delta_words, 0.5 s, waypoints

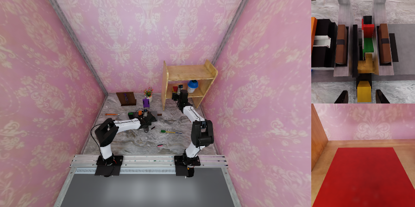R 208 647 636, -5 34 94, 100 1 5, 76. L -88 832 448, -4 77 64, 100 2 4, 38. Camera 898, 0 79 62, 100 0 0

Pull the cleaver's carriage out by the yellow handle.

R up 24 away 6 tipaway 3 close 11 L right 4 up 1 away 5 tipright 1 open 1
